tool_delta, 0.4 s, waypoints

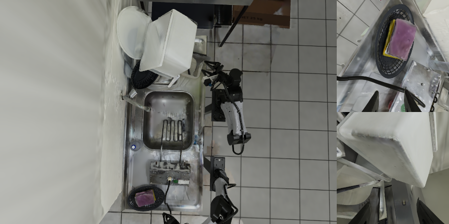R 207 1109 341, -78 20 59, 16 -85 50, 59. L -16 1206 -517, -56 74 36, -40 -63 66, 32. Camera 1480, 0 100 8, 100 0 0

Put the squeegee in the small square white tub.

R503500498500503499501 L500500500500500500501
